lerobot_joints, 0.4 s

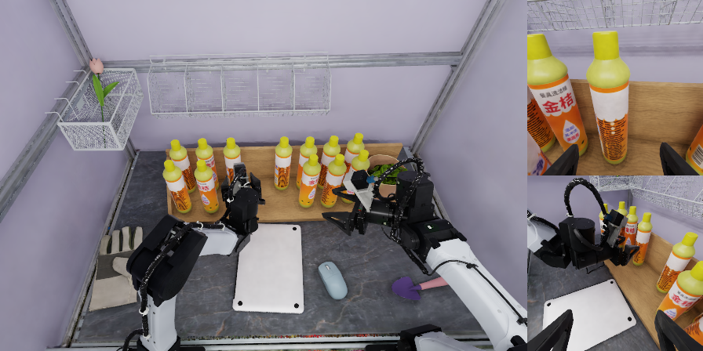R joints 11 65 52 -14 -50 -21, 297 -115 282, 42 86 -29, 89 -45 -1, 76. L joints -34 110 54 48 -43 -4, 473 126 170, 98 17 -12, 16 -99 -2, 72. Camera -118 55 898, 64 -1 -77, -1 -100 0
{"right_j1.pos": 11.1, "right_j2.pos": 65.2, "right_j3.pos": 52.0, "right_j4.pos": -14.0, "right_j5.pos": -49.7, "right_j6.pos": -21.2, "right_grip.pos": 81, "left_j1.pos": -34.4, "left_j2.pos": 110.3, "left_j3.pos": 53.7, "left_j4.pos": 48.4, "left_j5.pos": -43.3, "left_j6.pos": -3.6, "left_grip.pos": 78}

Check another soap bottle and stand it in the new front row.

{"right_j1.pos": 11.2, "right_j2.pos": 65.2, "right_j3.pos": 52.0, "right_j4.pos": -14.0, "right_j5.pos": -49.7, "right_j6.pos": -21.2, "right_grip.pos": 81, "left_j1.pos": -30.9, "left_j2.pos": 115.7, "left_j3.pos": 62.2, "left_j4.pos": 45.7, "left_j5.pos": -42.6, "left_j6.pos": -3.9, "left_grip.pos": 78}
